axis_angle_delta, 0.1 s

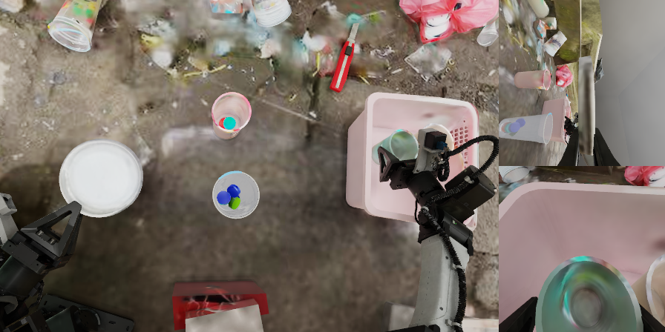R 585 -294 121, 73 38 -57, 45 -89 -1, 81. L 236 270 262, 96 -27 0, 1 1 100, 14. Camera 279 99 856, 20 -11 -98, 32 -93 17

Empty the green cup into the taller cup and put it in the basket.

right position: -2.7 1.0 6.6; rotation: 0.23 -0.08 0.97 9.5; gripper: 8.1
left position: 0.0 0.0 0.0; rotation: 0.24 -0.96 0.16 0.1; gripper: 1.2
